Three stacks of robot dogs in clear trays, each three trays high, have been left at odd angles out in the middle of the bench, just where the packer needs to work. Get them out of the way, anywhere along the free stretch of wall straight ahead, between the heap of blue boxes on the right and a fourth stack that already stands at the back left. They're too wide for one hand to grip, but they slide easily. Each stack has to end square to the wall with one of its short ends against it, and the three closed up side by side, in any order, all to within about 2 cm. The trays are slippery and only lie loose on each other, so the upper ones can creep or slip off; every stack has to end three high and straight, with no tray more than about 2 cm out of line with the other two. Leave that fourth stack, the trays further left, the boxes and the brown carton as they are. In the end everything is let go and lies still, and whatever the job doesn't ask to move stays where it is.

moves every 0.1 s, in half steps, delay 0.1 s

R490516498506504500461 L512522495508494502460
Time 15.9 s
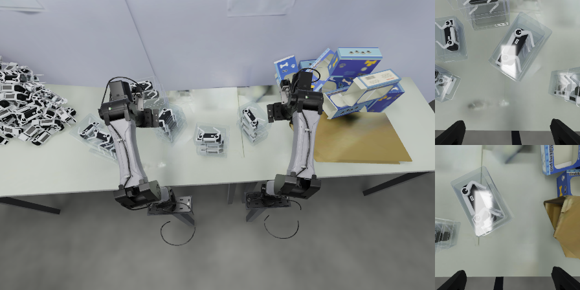C563 R556674368496588547599499510092 L419674361498586551600499507092

R482532495512510501461 L527544489516488505460
R472542491518512501479 L539558480524486507460
R470528493528512499500 L541544482534484508460
R474516501532514500500 L532530494538484508464
R476518505532514500500 L528532499538482506484
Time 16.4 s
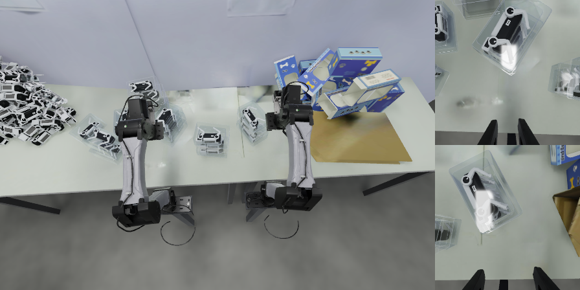C563 R551684364496587548600499509053 L427688355495584553600500508016

R476522507532514500500 L528538501538482506500
R478524507530514499500 L526538499538482506500
R478522505532514500500 L524536499542482504500
R478520507534514502500 L524536501544482502500
R480520505532514502500 L522534503542482500500
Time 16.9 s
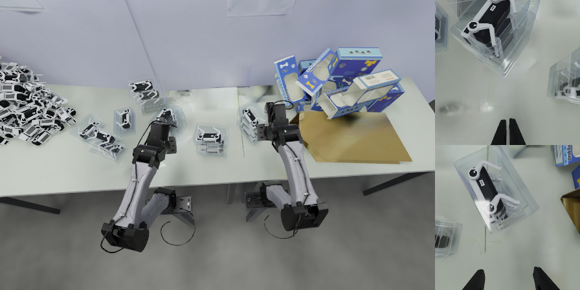C563 R544694361498581558600497507053 L436701350491575565599504510005

R480518507532514502500 L526534507544482498500
R480518507534514504500 L527534511546482496500
R482520505534514504500 L531536512546482496500
R484518505534516506500 L533532514544484492500
R484514507534516506500 L539526518547484490500
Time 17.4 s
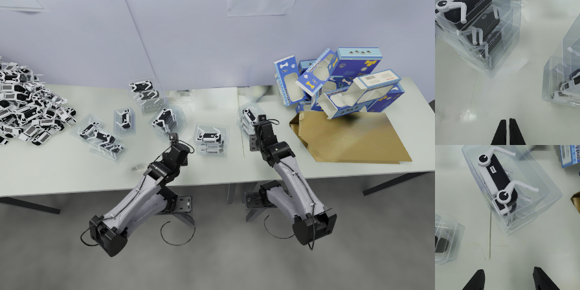C563 R538705358499574567600496506053 L445715348490562578600505509005

R482516507532514506500 L543528520545486488500
R490504509528514505500 L533514520537486488500
R486512505528512507500 L535514522535488488500
R480520499528508509500 L545516522537492486500
R474532493526504509500 L551526517533496488500
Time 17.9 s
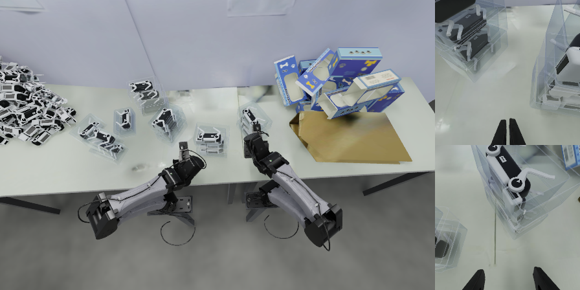C563 R533713356500566575600495505053 L454724349491549586600503509005

R472532493524504509500 L553528517531496487500
R474524497524504509500 L553516519531496485500
R476520499522504509500 L549510518529496483500
R484512501520506509500 L541504516527496483500
R488504505518508509500 L535496514525494483500
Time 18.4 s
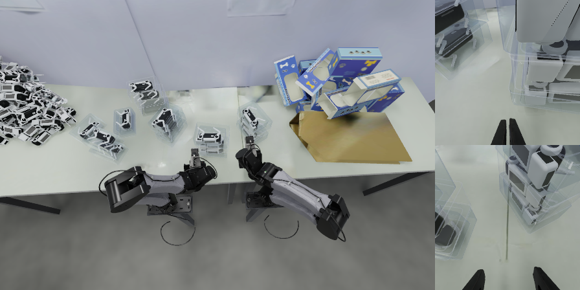C563 R526723351494561579599495511053 L463736350492542590600506505005

R492500506516508509500 L529496511523494485500
R494500506514508507500 L522496509521496489500
R498500506512508507500 L516490509519496489500
R500494506510508504500 L512490507516496491500
R502490508508508504500 L508494504514496495500
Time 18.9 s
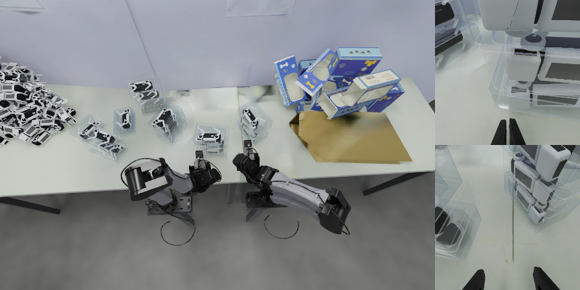C563 R524726351493557582599497511053 L469738352495536593600501505005

R502490506508506504500 L506500502512496499500
R504490506508506502500 L506502502512496499500
R504490506508506502500 L504496502512496499500
R504490506506506502500 L502490502510496496500
R504490506506504502500 L500486502510496496500
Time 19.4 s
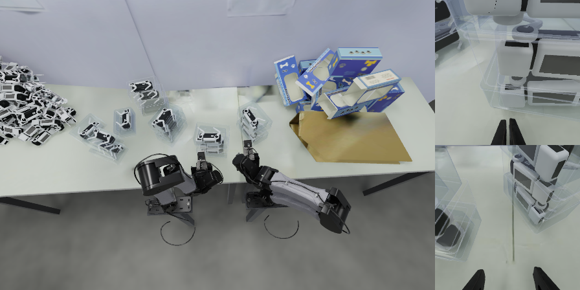C563 R524726351493556582599498510053 L470741352495533594600501505005

R504492506506504502500 L498486502508496498500
R504492506506504502500 L496488502508496498500
R502492504506504502500 L496490500508496500500
R502492504506504502500 L496490500506496500500
R504492504506504502500 L494492500506496500500
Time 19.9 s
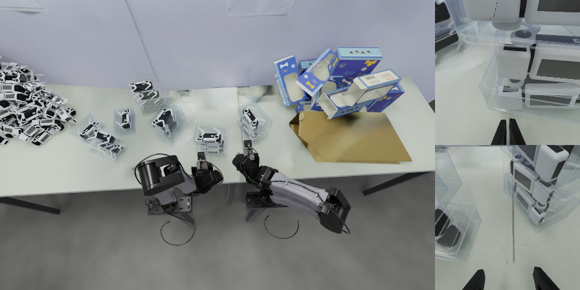C563 R524726351493556582599498510053 L471740352495532595600500505005

R504492504506504502500 L494492500506496500500
R504492504506504502500 L494492500506496500500
R504490506506504502500 L494492500506496500500
R504490506506504502500 L494492500506496500500
R504490504506504502500 L494492500506496500500
R502490504506504502500 L494494500506496500500
R502490504506504502500 L496496500
R504490506506504502500
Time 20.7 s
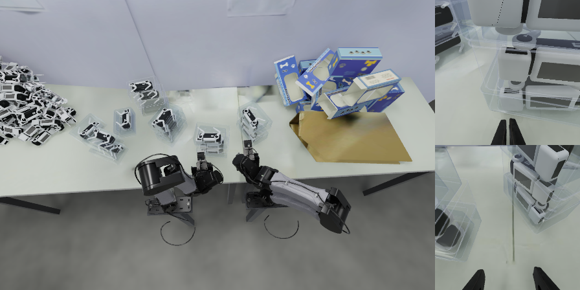C563 R524726351493556582599498510053 L471739352494530595600499506005

R504490506506504502500
R504490506506504502500
R502490504506504502500
R502490504506504502500
R504492504506504502500
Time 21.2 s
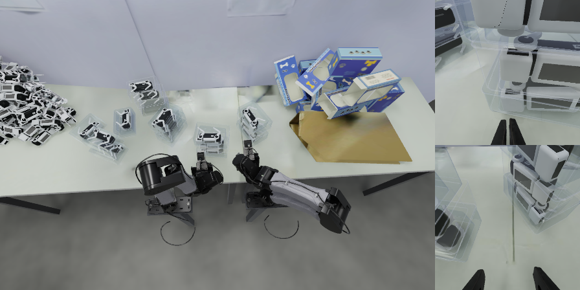C563 R524726351493556583600498510053 L470739352494529595600499507005

R502492504506504502500
R502492504506504502500
R504492504504504502500
R504492504
R502492504
R502492502 L507504510498508500500
R502492502 L517508519498514498500
R502492504504504502500 L519512527498518498500
R504492504506504502500 L524510531500520496500
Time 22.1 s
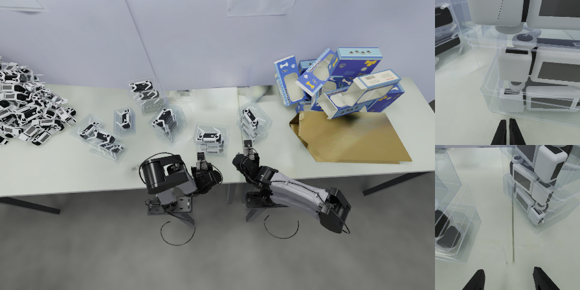C563 R524726351493556583600498510053 L470740353495529596600500505005

R502492506506504502500 L532502536500526492500
R498494510508504502500 L538498538500530490500
R493498512512504503500 L540488542501538488500
R489504515514504501500 L542484544499544488500
R483506517514504501500 L540476548501550488500
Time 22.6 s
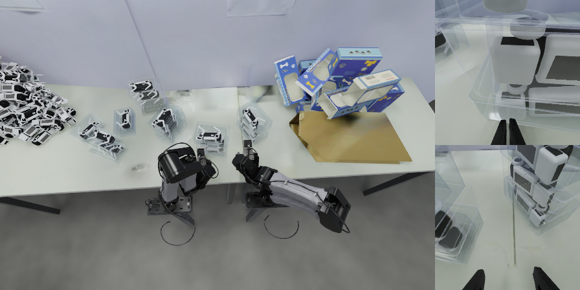C563 R523726352493554584600499509053 L471744360504532595600500496005

R479502519516504503500 L541472552502554490500
R477498521518502505500 L541472552506558492500
R475498521520502507500 L543472552510560495500
R475496521520502507500 L547470554516562495500
R473496521520502507500 L551464561520562495500
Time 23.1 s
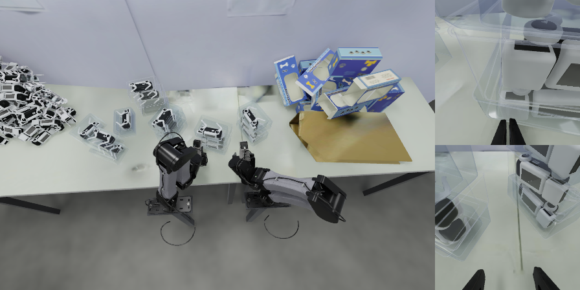C563 R520731354494550586600497509053 L470744370522535591597496478005

R473494523522502507500 L551462567524560495500
R473492523522502509500 L549460570526558495500
R473490521522500509500 L548464574526552495500
R473488521520500509500 L546466574526546493500
R473484521521500511500 L551470569526542493500
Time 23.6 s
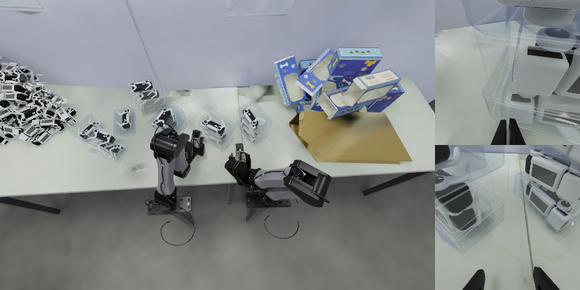C563 R516735356493546589599495510053 L472743386542528586590496457005

R473488519520500509500 L551474563524538493500
R475490517520500507500 L549474556524534493500
R475488517518502509500 L547472552522532493500
R477488517518502509500 L540478542518526497500
R479490515516502507500 L536484534512522499500
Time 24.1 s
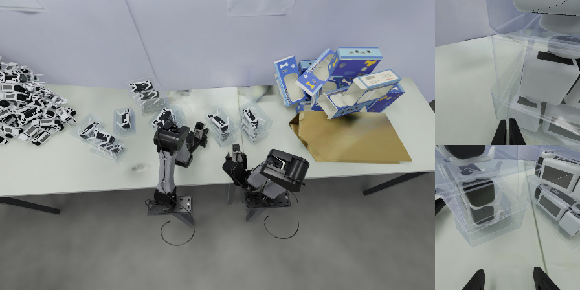C563 R512738358492540591599496511053 L479742398554519582584497446005

R481492515516500507500 L512490503504518502500
R481490513514500507500 L495496478498516504500
R483486511514500507500 L489498471496514504500
R488482509512502507500 L488488467496512504500
R490484507510502504500 L491470474502512504500
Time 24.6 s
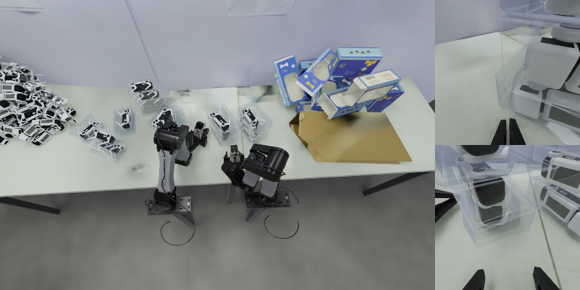C563 R510739360490536593599497512053 L479745398556522580582496443005

R492488506508502502500 L493464476504512504500
R494492506506502500500 L493468478504512502500
R494494506 L495476480502512502500
R494494506 L495478480500512502500
R494494506 L497476482502512502500
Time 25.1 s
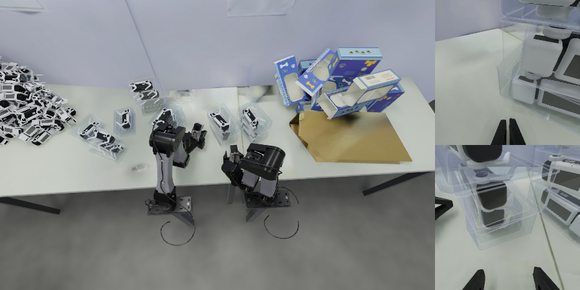C563 R509739360490534593599498511053 L476743394556525579582497443005

R492494506 L497474482502512502500
R492494506 L499476484502512502500
R492494506 L503478488502512502500
R492492506 L504478492504512500500
R492490506 L506480494504512500500
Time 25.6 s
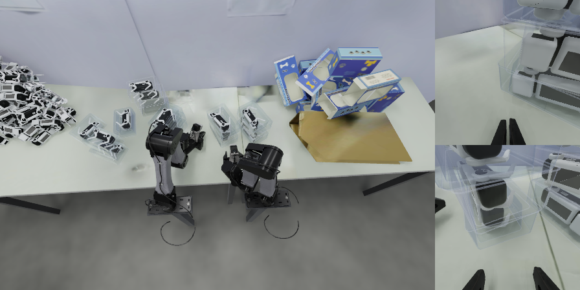C563 R509739360490534593599497511053 L475742392556527578582497443005

R492490506 L506482494506512500500
R492490506 L506480494506510498500
R492490506 L506478496506510498500
R492490506 L506478496506510498500
R492492506 L506478496506510498500
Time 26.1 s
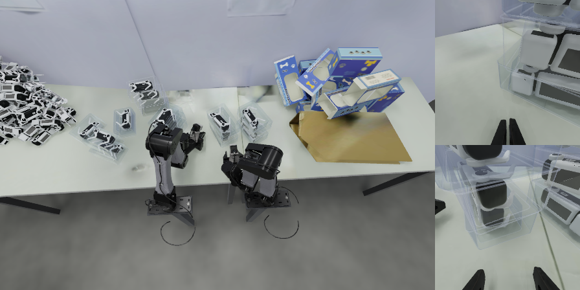C563 R509739360490534594599497511053 L474743391556528578582497443005

R494492506 L506478496506510498500
R494492506 L506476496506510498500
R494494506 L506476496506510498500
R494494506 L506478496506510498500
R494494506 L506478496506510498500
R494494504 L506478496506510498500
R494494504 L506476496506510498500
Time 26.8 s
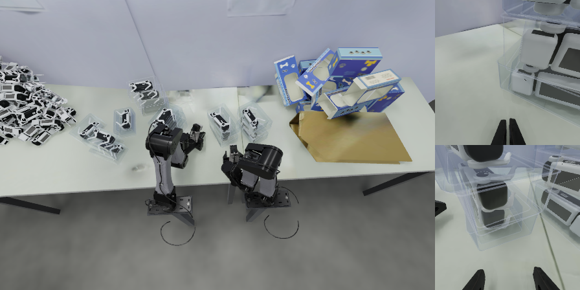C563 R509739360490533594599497511053 L474743391556528578582497443005

R494494504 L506476496506510498500
R494496506 L506480496506510498500
R494496506 L506484496504510500500
R494496506 L506486496504508500500
R494494506 L504486496504508500500
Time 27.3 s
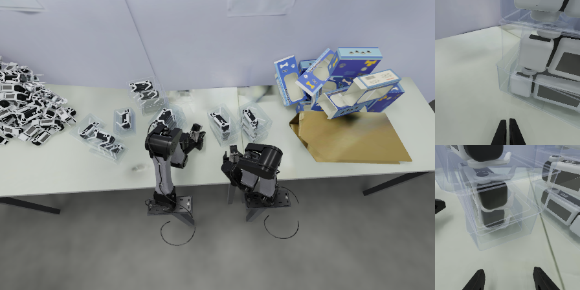C563 R509739360490533594599497511053 L475742391557527578581497442005

R494494506 L504484498504508498500
R494494504 L504484498504508498500
R494494504 L504484498504508498500
R494494506 L506484498504508500500
R494494504 L506484498506508500500
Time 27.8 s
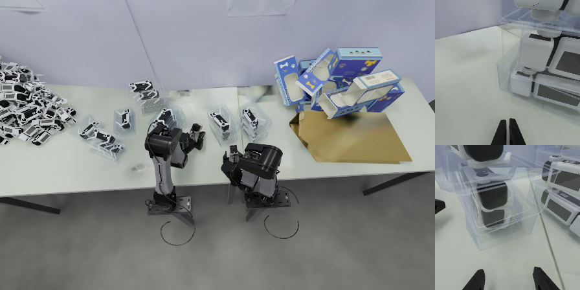C563 R509739360490533594599497511053 L475742391557527577581497441005

R494494504 L504486498504506500500
R494494506 L504490498504506500500
R494494506 L504490498504504498500
R479500519502484502500 L497484472500504502500
R464508532500470504500 L493478446496504504500
R468510548500466506500 L486468425494508506500
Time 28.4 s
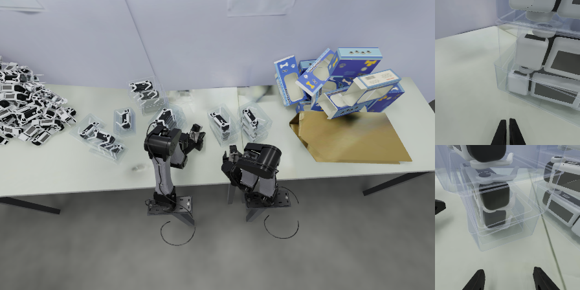C563 R508740361489534594599496513053 L474741389558528577580497441005

R469500555502466508500 L482464421494510506500
R464486540505472512500 L489482445494510506500
R460482538507474510500 L483494443490512505500
R464484538508478508500 L479502439486512505500
R464488546506478506500 L468498424486512503500
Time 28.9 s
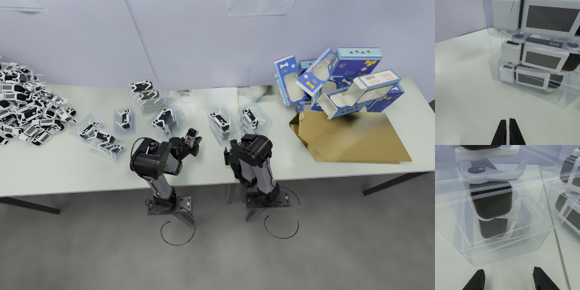C563 R508742369479535591597498523053 L470733377558530575579498439005

R462488548506478504500 L468494422488514501500
R455488552508478504500 L466504422486514501500
R455490558510478502500 L466512420486514499500
R461492566512488503500 L464516420486512497500
R464492574514498503500 L462520420486512495500
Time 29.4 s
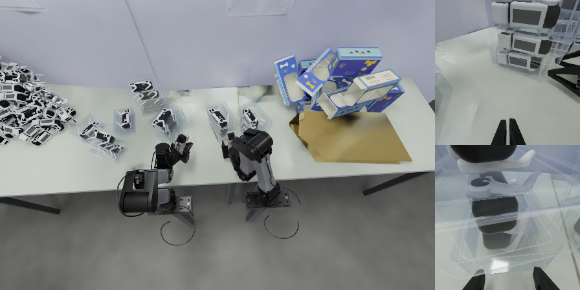C563 R503741379473532591596498529053 L459728366557531576580499440005

R462490578516506505500 L460522428490508494510
R462492580518510505500 L459524432492508492510
R464494578516510505500 L457530444492502492515
R466498576514510503500 L450528457495498490509
R477498553510508502500 L476520469496502492505
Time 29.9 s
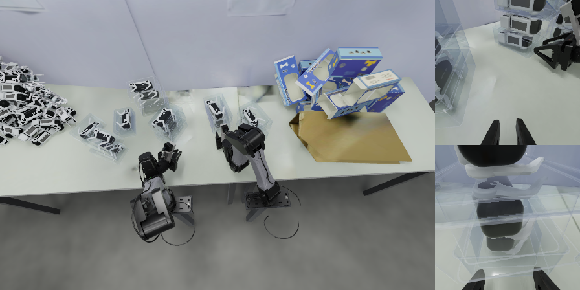C563 R495741394475523594597499526053 L443730357550532580585498448021

R481502555506506500500 L475520485498500492510
R483508561 L466522500498496492510
R485510553 L466512506502496494505
R487512561496506496500 L459504522508494500510
R487514567494506496500 L452488540516496507510
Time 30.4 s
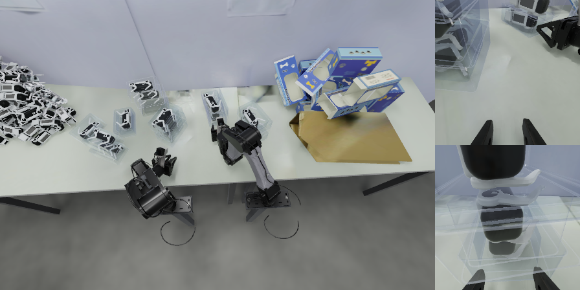C563 R490739404478517596597500522053 L435739354545537582589487457035

R482514581496508496500 L439488555518494507515
R484516587496510496500 L433488565520492509510
R484520585494512496500 L432488571523494511505
R484520583492514496500 L428490575523492511500
R484522581492516496500 L430490571521492511500
